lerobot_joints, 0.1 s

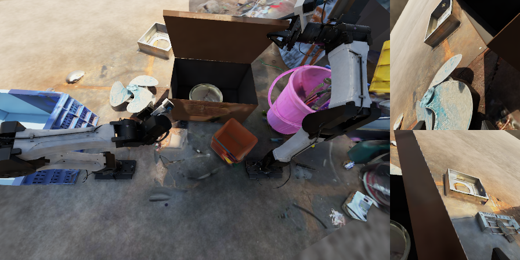R joints -6 104 121 -43 -62 -48, 453 -299 439, 52 83 -20, 81 -41 42, 50. L joints -71 75 51 -26 -66 5, 241 174 218, 95 5 -31, -22 -62 -75, 44. Camera -84 16 710, 39 -5 -92, -1 -100 5
{"right_j1.pos": -6.5, "right_j2.pos": 103.9, "right_j3.pos": 121.0, "right_j4.pos": -42.7, "right_j5.pos": -61.5, "right_j6.pos": -48.3, "right_grip.pos": 53, "left_j1.pos": -71.0, "left_j2.pos": 74.6, "left_j3.pos": 50.7, "left_j4.pos": -25.9, "left_j5.pos": -65.6, "left_j6.pos": 4.9, "left_grip.pos": 46}

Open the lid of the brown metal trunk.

{"right_j1.pos": -6.7, "right_j2.pos": 111.5, "right_j3.pos": 128.9, "right_j4.pos": -41.3, "right_j5.pos": -64.1, "right_j6.pos": -34.6, "right_grip.pos": 53, "left_j1.pos": -70.4, "left_j2.pos": 71.2, "left_j3.pos": 41.8, "left_j4.pos": -19.6, "left_j5.pos": -69.7, "left_j6.pos": 12.5, "left_grip.pos": 47}
